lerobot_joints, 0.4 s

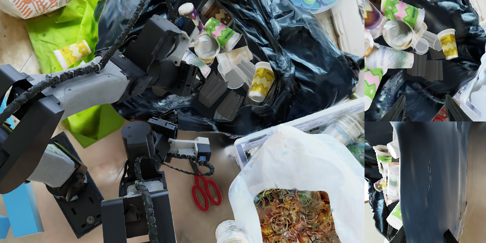R joints 67 133 56 38 26 104, 259 216 101, 68 46 -58, -41 -41 -81, 34. L joints 18 87 35 -5 18 -20, 332 251 193, 59 -14 -79, 39 -81 43, 52. Camera 147 2 1049, 13 20 -97, 84 -54 0
{"right_j1.pos": 66.6, "right_j2.pos": 133.3, "right_j3.pos": 55.5, "right_j4.pos": 38.0, "right_j5.pos": 26.1, "right_j6.pos": 104.3, "right_grip.pos": 36, "left_j1.pos": 17.9, "left_j2.pos": 86.7, "left_j3.pos": 34.9, "left_j4.pos": -5.0, "left_j5.pos": 18.5, "left_j6.pos": -19.7, "left_grip.pos": 55}

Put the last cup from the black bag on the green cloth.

{"right_j1.pos": 66.6, "right_j2.pos": 133.3, "right_j3.pos": 55.5, "right_j4.pos": 38.0, "right_j5.pos": 26.1, "right_j6.pos": 104.3, "right_grip.pos": 33, "left_j1.pos": 7.6, "left_j2.pos": 89.3, "left_j3.pos": 35.0, "left_j4.pos": 6.7, "left_j5.pos": 8.4, "left_j6.pos": -36.5, "left_grip.pos": 56}
